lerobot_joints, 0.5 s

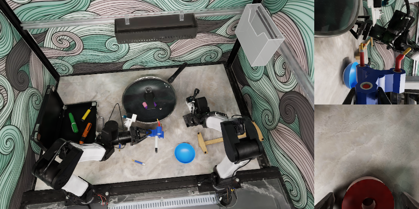R joints 9 96 41 -6 0 -10, 354 -251 18, 49 7 -87, 29 -95 9, 84. L joints -34 93 24 51 45 -71, 233 2 129, 17 -96 -21, -8 -23 97, 26. Camera -116 -31 968, 52 -2 -86, -9 -100 -3
{"right_j1.pos": 9.0, "right_j2.pos": 96.2, "right_j3.pos": 41.3, "right_j4.pos": -5.8, "right_j5.pos": -0.1, "right_j6.pos": -9.9, "right_grip.pos": 91, "left_j1.pos": -34.2, "left_j2.pos": 92.7, "left_j3.pos": 24.2, "left_j4.pos": 51.1, "left_j5.pos": 44.5, "left_j6.pos": -70.7, "left_grip.pos": 28}

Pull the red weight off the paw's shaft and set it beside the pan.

{"right_j1.pos": 8.8, "right_j2.pos": 96.7, "right_j3.pos": 39.2, "right_j4.pos": -2.7, "right_j5.pos": -6.3, "right_j6.pos": -10.1, "right_grip.pos": 92, "left_j1.pos": -34.2, "left_j2.pos": 92.7, "left_j3.pos": 24.2, "left_j4.pos": 51.1, "left_j5.pos": 44.5, "left_j6.pos": -70.6, "left_grip.pos": 0}
